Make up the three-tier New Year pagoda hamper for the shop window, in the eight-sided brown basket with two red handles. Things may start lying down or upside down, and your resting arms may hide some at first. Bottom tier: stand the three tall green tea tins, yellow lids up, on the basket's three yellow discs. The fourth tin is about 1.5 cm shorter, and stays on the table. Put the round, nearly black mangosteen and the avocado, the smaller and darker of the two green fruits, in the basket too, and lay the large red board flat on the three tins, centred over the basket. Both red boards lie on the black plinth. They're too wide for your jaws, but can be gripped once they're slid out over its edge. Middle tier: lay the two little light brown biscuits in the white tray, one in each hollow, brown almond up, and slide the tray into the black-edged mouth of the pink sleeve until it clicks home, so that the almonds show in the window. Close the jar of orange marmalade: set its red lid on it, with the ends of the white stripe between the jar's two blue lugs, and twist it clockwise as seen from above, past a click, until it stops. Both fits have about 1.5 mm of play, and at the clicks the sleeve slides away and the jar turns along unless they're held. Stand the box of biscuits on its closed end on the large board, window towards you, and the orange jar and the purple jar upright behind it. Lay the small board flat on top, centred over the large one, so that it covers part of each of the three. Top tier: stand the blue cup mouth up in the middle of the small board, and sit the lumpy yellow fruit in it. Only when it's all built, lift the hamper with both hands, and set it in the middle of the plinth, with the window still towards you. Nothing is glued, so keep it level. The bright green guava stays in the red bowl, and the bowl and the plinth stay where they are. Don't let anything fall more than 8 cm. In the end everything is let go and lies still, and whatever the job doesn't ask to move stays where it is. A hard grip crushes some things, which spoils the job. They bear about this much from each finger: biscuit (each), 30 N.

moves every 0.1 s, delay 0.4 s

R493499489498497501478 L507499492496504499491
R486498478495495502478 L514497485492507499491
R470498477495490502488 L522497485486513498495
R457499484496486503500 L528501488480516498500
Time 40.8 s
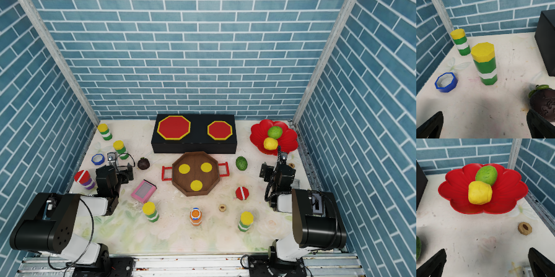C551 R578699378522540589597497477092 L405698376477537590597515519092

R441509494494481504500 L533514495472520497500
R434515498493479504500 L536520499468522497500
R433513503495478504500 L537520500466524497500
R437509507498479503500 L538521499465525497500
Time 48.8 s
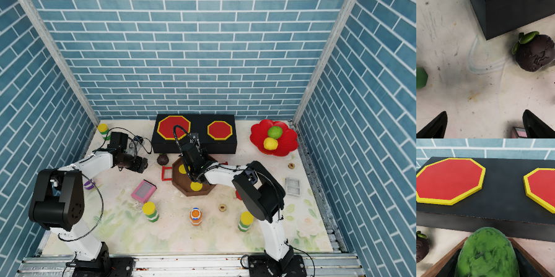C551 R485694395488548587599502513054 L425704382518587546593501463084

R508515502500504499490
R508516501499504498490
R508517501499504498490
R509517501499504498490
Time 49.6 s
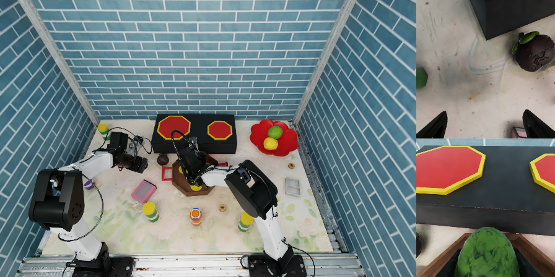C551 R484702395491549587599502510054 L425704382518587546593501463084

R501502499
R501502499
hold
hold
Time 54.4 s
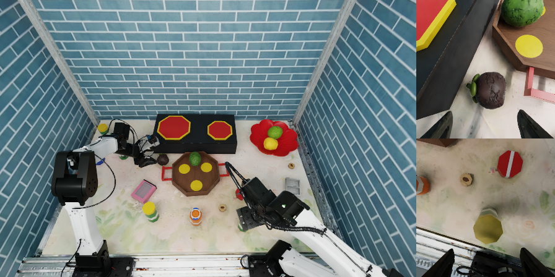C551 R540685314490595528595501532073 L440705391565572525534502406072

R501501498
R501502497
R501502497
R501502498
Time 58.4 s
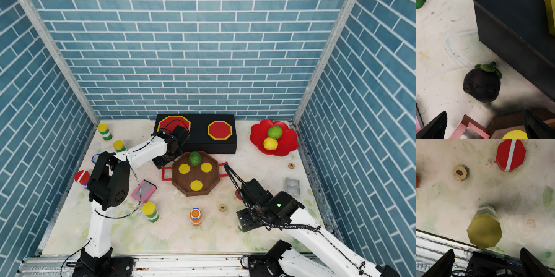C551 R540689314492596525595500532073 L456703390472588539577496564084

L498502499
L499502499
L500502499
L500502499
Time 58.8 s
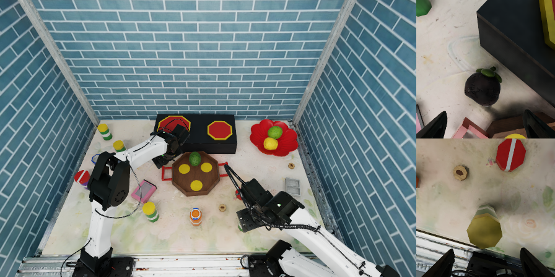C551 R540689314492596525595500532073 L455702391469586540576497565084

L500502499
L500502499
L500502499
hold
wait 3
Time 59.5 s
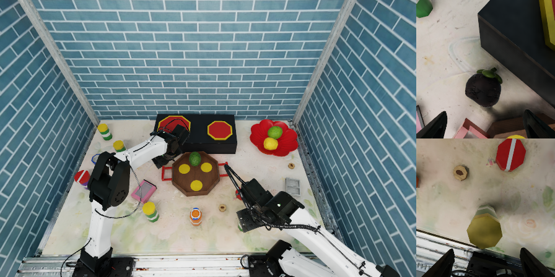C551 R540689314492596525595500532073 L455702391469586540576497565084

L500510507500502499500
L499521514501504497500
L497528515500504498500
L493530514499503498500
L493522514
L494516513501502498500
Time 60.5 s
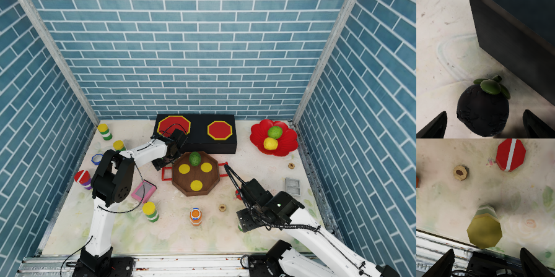C551 R540689314492596525595500532073 L452713394469586540578499563084

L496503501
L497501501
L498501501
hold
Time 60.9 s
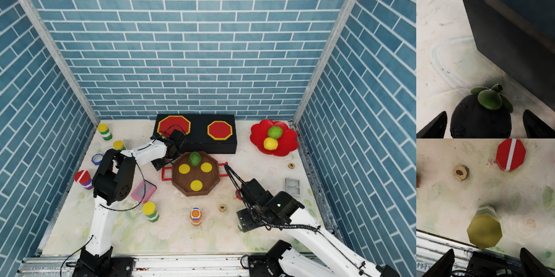C551 R540689314492596525595500532073 L451715396469586540578498563084

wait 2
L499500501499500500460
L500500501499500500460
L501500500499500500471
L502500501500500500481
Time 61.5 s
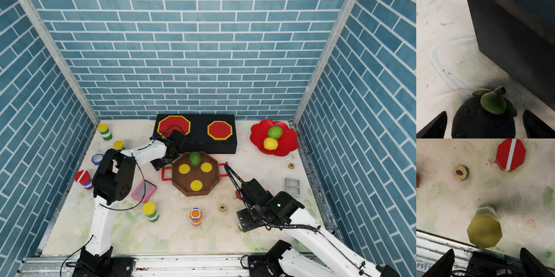C551 R540689314492596525595500532073 L450716396469586540577498563084

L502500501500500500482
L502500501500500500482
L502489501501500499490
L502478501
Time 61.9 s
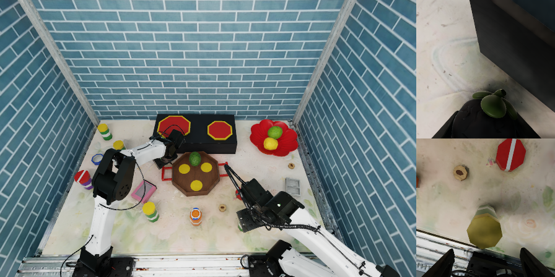C551 R540689314492596525595500532073 L450716396469586540577498564056

L501477501
L501478501
L500482500
L500483500501500500490
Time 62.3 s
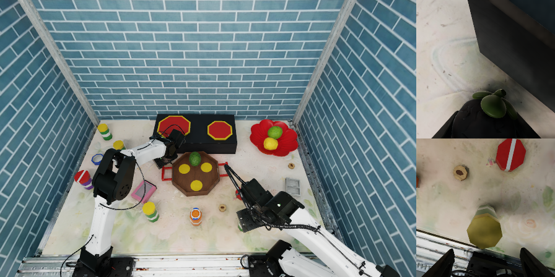C551 R540689314492596525595500532073 L450716396469587539577499564056

L500482501
L501482503
L501485502
L500486502
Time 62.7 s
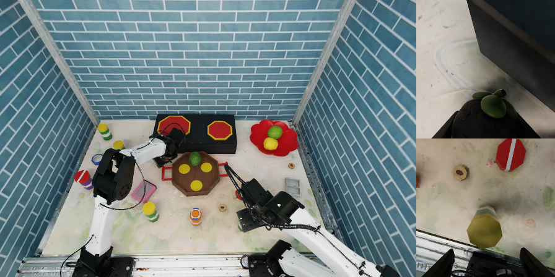C551 R540689314492596525595500532073 L450714396469587538577500564056

L500487502503500499490
L501487502503500499490
L501487502503500499490
L501488502503500499490
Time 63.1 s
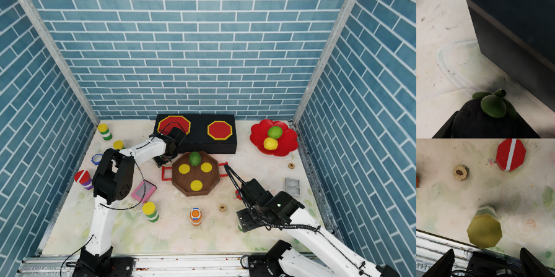C551 R540689314492596525595500532073 L450713396468587537577501564056

L501489502
L500494501
hold
L500502500
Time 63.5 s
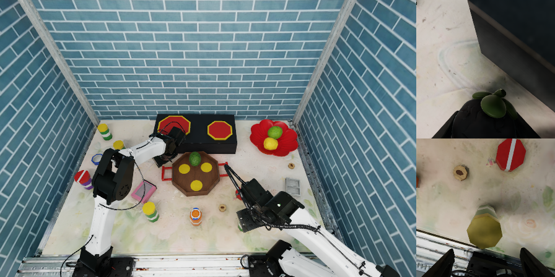C551 R540689314492596525595500532073 L450712396469587538577500564056

L499502500
L500502500
L500502500
L500502500
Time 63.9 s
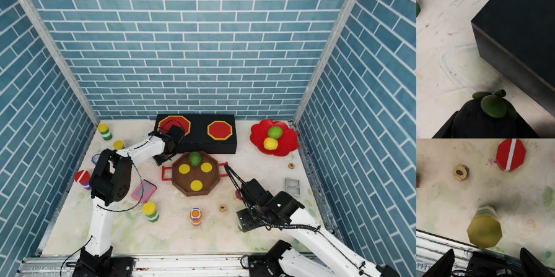C551 R540689314492596525595500532073 L450709396470587540577498564056

L499502500
L499502500
L499502500
L499502499
L499502499
L499502499
L499502499
L499502499
L499502499
L498493495497504502490
L496484492495507504490
L507471495498519502490
L518458500502528499490
L530449495505537496490
L537449489505542495490
L545464477504545496490
L552477470503546496490
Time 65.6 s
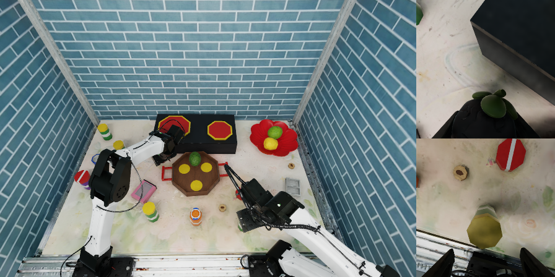C551 R540689314492596525595500532073 L449709395469587538581503559056

L555490465502547497490
L556494465502547497490
L557496466503547496490
L558495467504547494490
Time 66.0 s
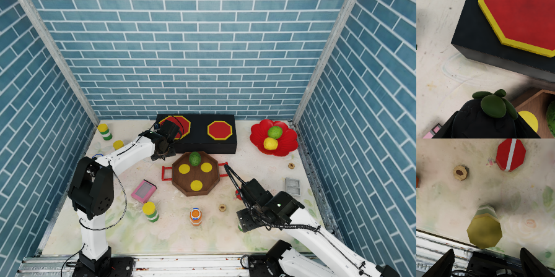C551 R540689314492596525595500532073 L456693389488585550597500523056

L550510472504546494490
L542524477503544495490
L528528486502536496490
L520523493502529496490
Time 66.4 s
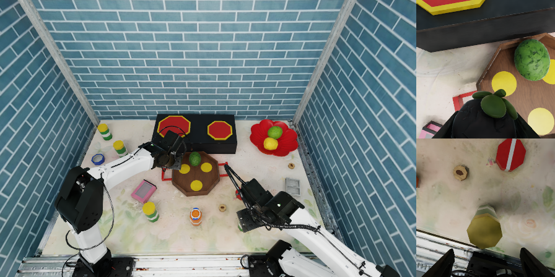C551 R540689314492596525595500532073 L469693376509587549598502479056

L515516499501518495490
L510517499499510496490
L507514500498505496490
L507510500498503496490
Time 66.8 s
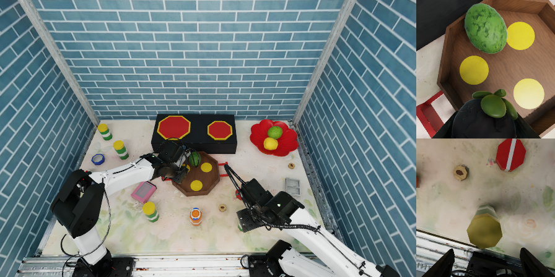C551 R540689314492596525595500532073 L475701367526587542583502445056

L508507500498503496490
L508506501498502496490
L507506500498502496490
L507506500498502496490
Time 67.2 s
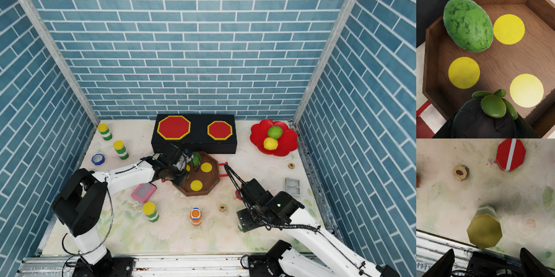C551 R540689314492596525595500532073 L476704366530587539577502437056

L506504500499502496490
L504503500499501497490
L502501500
hold
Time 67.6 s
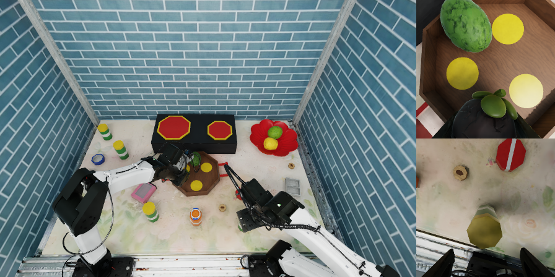C551 R540689314492596525595500532073 L477705366531587539577501436056

hold
hold
hold
R495509506501494500500 L500505501
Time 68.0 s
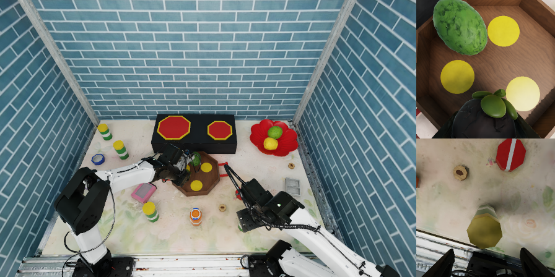C551 R540689314492596525595500532073 L478706366534586537576498435056

R490519512503488500500 L501509502501500500490
R491526512502485500500 L500513502
R493527510501485500500 L499513501
R495520508502486501500 L500508501
R496515505502487502500 L501504502
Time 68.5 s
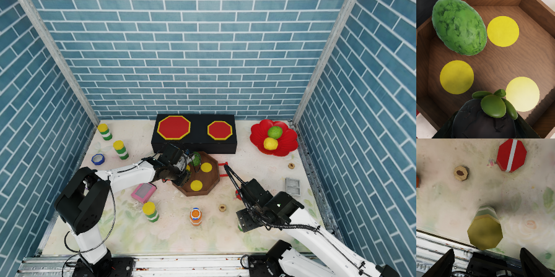C551 R540690314491596525594500535073 L478706366534586537576498435056

R496508504502491503500 L501501502
R497505503502495503500
R497502502501498502500
R497501502
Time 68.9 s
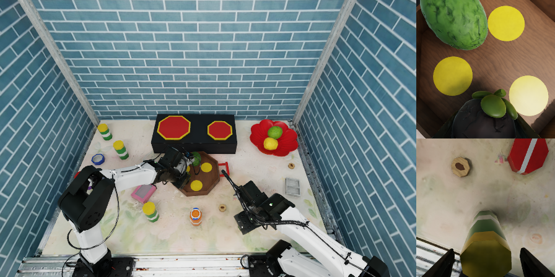C551 R540699315491597522589498545073 L478710366534587537576498435056

R498500501
hold
R499500501501499501460
R499500500500499501460
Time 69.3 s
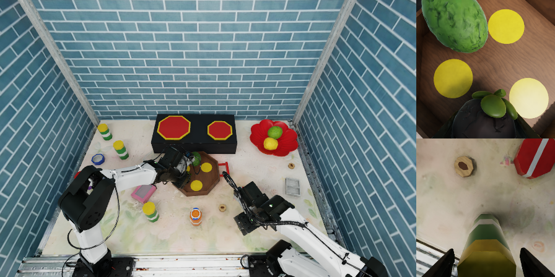C551 R539701316488597523587499550073 L478710367535586538576498435055

R499500500500499501479
R499500500500500501489
R499500500500500501488
R499500500500500500488
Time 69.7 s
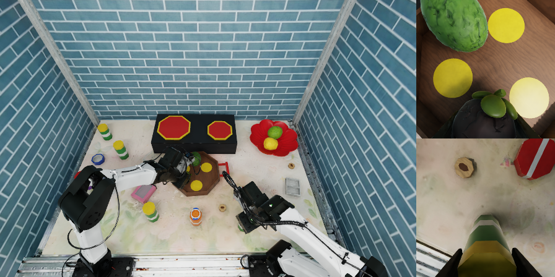C551 R539701316487597523586499550050 L478710367535586538576498435055

R501491498
R502483496498500499490
R501480497
R499478501501500500490
R499483503
R499488503
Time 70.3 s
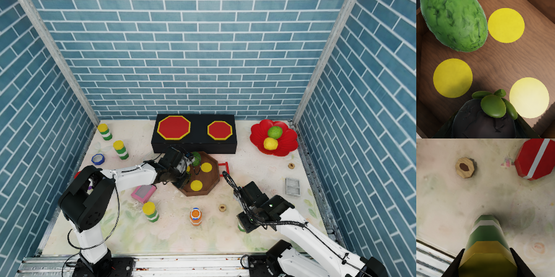C551 R539701316487597522586500551046 L478710367535586538576498435055

R499489503
R498490504
R499491504
R499491504
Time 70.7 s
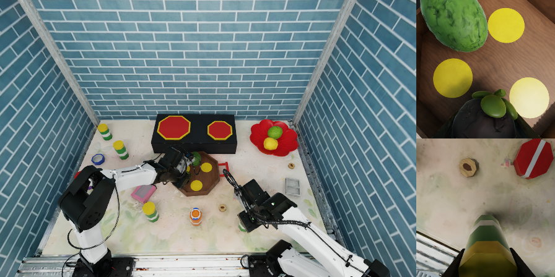C551 R539698315487597521586500551046 L478710367535586538576498435055

R499491504
R499491504
R499493503
R500496502
hold
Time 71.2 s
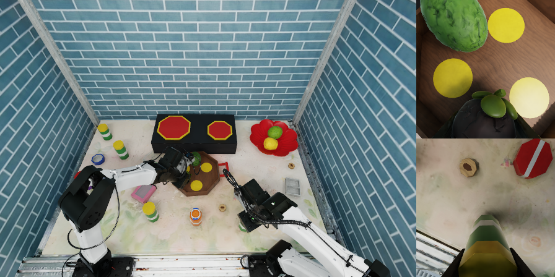C551 R539697315487597521586500551046 L478710367535586538576498435055

hold
hold
hold
L500500500499500500516
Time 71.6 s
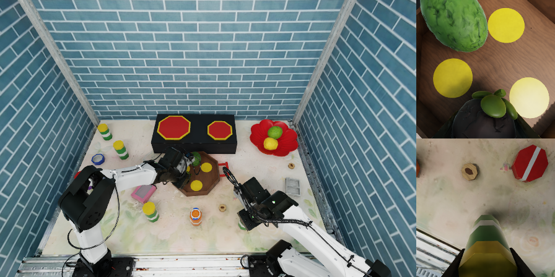C551 R539695316486597522586500551046 L478710367535586538576498435055

L500500500499500500516
L500500500499500500513
hold
hold
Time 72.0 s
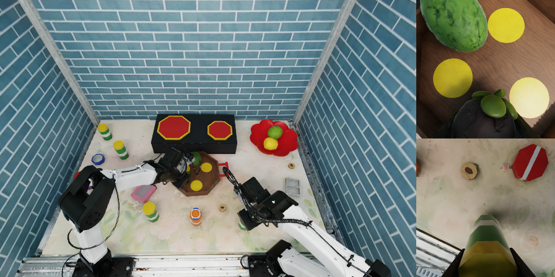C551 R539695316487597522586500551046 L478710367535586538576498435057

hold
R499486502 L492484490498500502500
R498472503 L484470481496500503500
R484467529504499503490 L476454469496505505500
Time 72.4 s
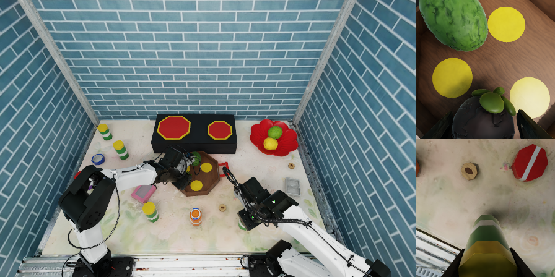C551 R539695316487597522586500551046 L478711366534586537576498435070

R471472550507498504490 L471440463497509506500
R464486564504498502490 L462441451496514507500
R460493570502497501490 L454450440493517508500
R462496569500497500490 L447463429491519510500
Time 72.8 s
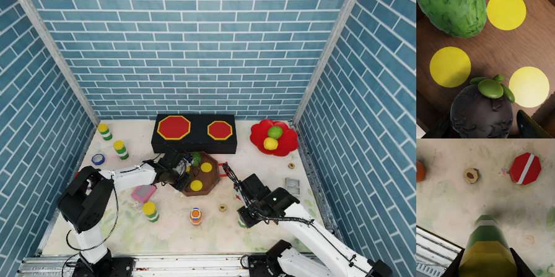C551 R538689318486596524586500551046 L475709363531589533576498435070

R464495565499497500490 L444473422489520511500
R464497564499497500490 L445484419488519511500
R465499563499497500490 L447489421488518510500
R467501559498497500490 L461500441492513507500
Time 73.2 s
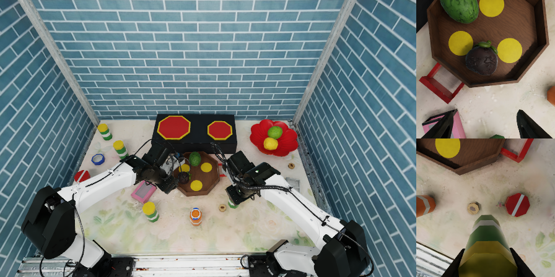C551 R527685337487596524586499552046 L465691351530591529568501427070

R470502554497497500490 L475508461495509504500
R473505549497497500490 L490519479495506502500
R475507544497497500490 L498524490496504501500
R479513536498498501490 L502517495497502499500
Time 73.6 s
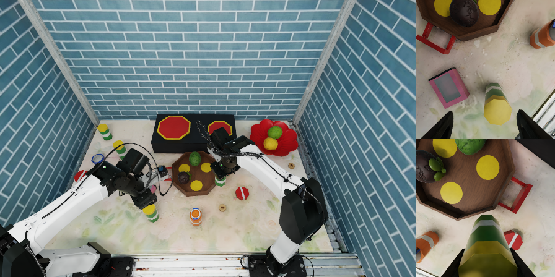C551 R516683357487596524585498553046 L450683333526594520557502418070

R482518531499498502490 L503509498
R492525513497498501490 L504502500
R499528502495499500490 L503500499
R501520496496499500490 L502500497
